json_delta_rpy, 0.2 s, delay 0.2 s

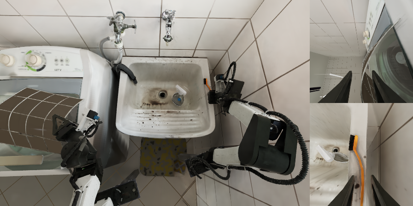R 308 -403 298, 54 -15 -83, -28 -96 0, 36. L 354 302 500, 90 43 0, 0 0 -100, 45. Camera 124 -1 1038, 30 -10 -95, -33 -95 0

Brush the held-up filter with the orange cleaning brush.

{"right": {"position": {"x": 0.8, "y": 0.4, "z": -0.3}, "grip": 0.00}, "left": {"position": {"x": 0.1, "y": 0.0, "z": 0.4}, "rotation": {"roll": 0.1, "pitch": 0.6, "yaw": 0.0}, "grip": 0.00}}
